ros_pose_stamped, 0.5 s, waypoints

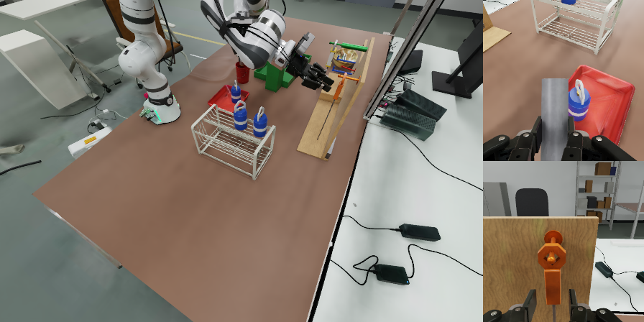R 761 -352 324, 95 3 -32, 3 -100 1, 43. L 256 -114 197, 38 -63 -68, -86 -52 1, 31. Camera 814 -1087 757, -30 51 -80, 87 50 -1
right_pose: {position: {x: 0.7610, y: -0.3522, z: 0.3236}, orientation: {x: -0.812, y: -0.015, z: -0.583, w: 0.007}}
right_gripper: {position: 0.0434}
left_pose: {position: {x: 0.2558, y: -0.1143, z: 0.1966}, orientation: {x: 0.799, y: -0.448, z: 0.348, w: 0.201}}
left_gripper: {position: 0.0307}

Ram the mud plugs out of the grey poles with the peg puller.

right_pose: {position: {x: 0.7926, y: -0.3500, z: 0.3112}, orientation: {x: -0.812, y: -0.014, z: -0.583, w: 0.008}}
right_gripper: {position: 0.0441}
left_pose: {position: {x: 0.2559, y: -0.1143, z: 0.1967}, orientation: {x: 0.798, y: -0.449, z: 0.348, w: 0.201}}
left_gripper: {position: 0.0003}
